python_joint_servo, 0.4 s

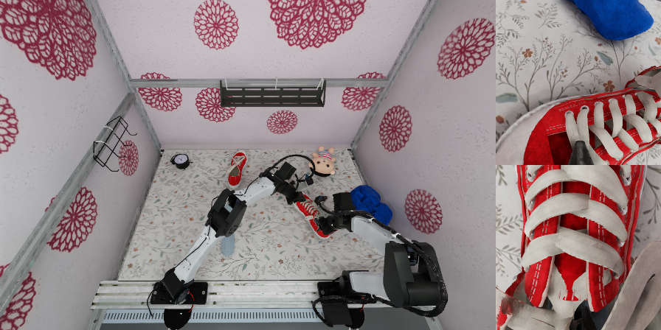R joints 1 77 33 -26 -12 -22, 259 -265 31, 34 21 -92, 44 -90 -4, 7. L joints -45 147 124 -30 37 22, 363 -202 60, -8 -77 -64, -98 -7 21, 0. Camera -122 57 890, 64 0 -77, 0 -100 0
right.servo_j([0.010, 1.341, 0.578, -0.462, -0.214, -0.391])
right.gripper.move(0.007)
left.servo_j([-0.784, 2.571, 2.165, -0.524, 0.653, 0.390])
left.gripper.move(0.000)

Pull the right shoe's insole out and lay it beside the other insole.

right.servo_j([0.063, 1.388, 0.714, -0.637, -0.120, -0.329])
right.gripper.move(0.000)
left.servo_j([-0.786, 2.587, 2.172, -0.543, 0.648, 0.394])
